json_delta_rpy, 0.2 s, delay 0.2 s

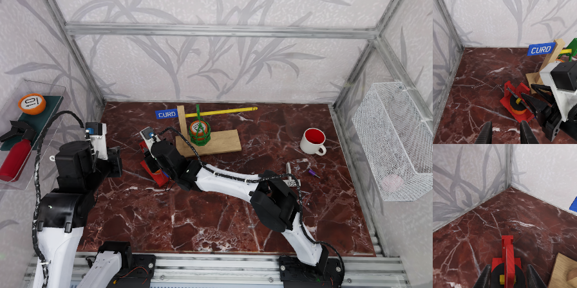R 347 239 200, 69 63 -35, 68 -74 1, 35. L 246 303 334, 87 0 -49, 1 -100 0, 27. Camera -146 6 945, 57 0 -82, 2 -100 1

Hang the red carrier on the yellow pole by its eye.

{"right": {"position": {"x": 2.8, "y": 2.2, "z": -4.1}, "grip": 0.38}, "left": {"grip": 0.30}}
